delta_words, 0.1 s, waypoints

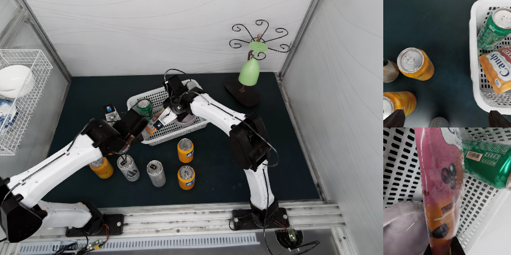R -84 756 571, -35 82 45, -67 -55 50, 10. L -250 688 405, -27 76 59, 91 1 41, 85. Camera 892, 0 84 54, 100 0 0

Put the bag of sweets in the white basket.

R left 6 down 12 away 3 ccw 1 close 10 L right 0 tipaway 0 open 1
